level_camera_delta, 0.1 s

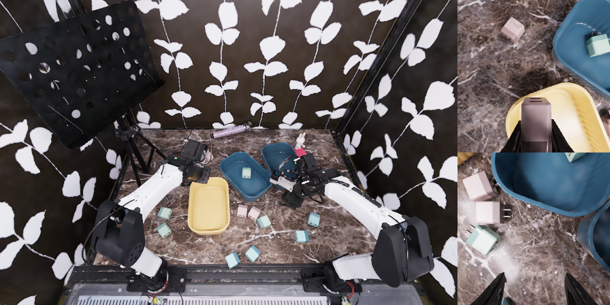R 228 759 399, -35 92 21, 54 1 84, 63. L -107 733 485, 15 88 46, 96 -2 -28, 29. Camera 867, 0 77 64, 100 -1 0

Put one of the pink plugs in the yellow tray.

R535505421502453509501 L493548482505451500471
